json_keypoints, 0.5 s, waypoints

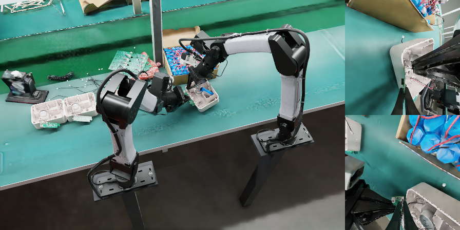R 299 -16 74, 0 53 -85, 35 -79 -49, 3. L 257 5 52, 26 -80 -54, -13 -58 80, 2. Camera -443 269 1004, 55 -16 -82, -27 -96 0
{"right": {"points": [298.5, -79.5, 176.2, 294.5, -7.1, 79.9, 302.6, -25.2, 68.7]}, "left": {"points": [226.6, 101.6, 117.2, 255.9, -1.0, 61.2, 258.8, 11.8, 43.6]}}

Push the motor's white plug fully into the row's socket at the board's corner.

{"right": {"points": [297.5, -80.9, 175.6, 294.0, -10.4, 78.0, 301.0, -26.4, 68.2]}, "left": {"points": [227.4, 103.1, 115.5, 255.6, 0.1, 59.8, 258.4, 11.6, 43.7]}}
